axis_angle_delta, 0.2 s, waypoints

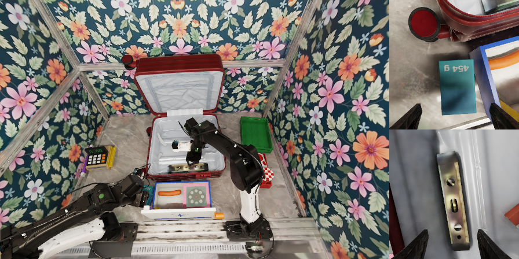R 309 -45 122, -7 31 -95, 99 -13 -11, 64. L 137 194 105, 40 -13 -91, -26 -97 3, 83. Camera -135 -72 897, 64 0 -77, -2 -100 -2

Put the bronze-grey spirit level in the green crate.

right position: 1.0 1.8 -3.2; rotation: 0.22 -0.10 0.97 10.3; gripper: 6.6
left position: 0.4 0.3 0.0; rotation: 0.41 -0.41 0.82 2.1; gripper: 8.4
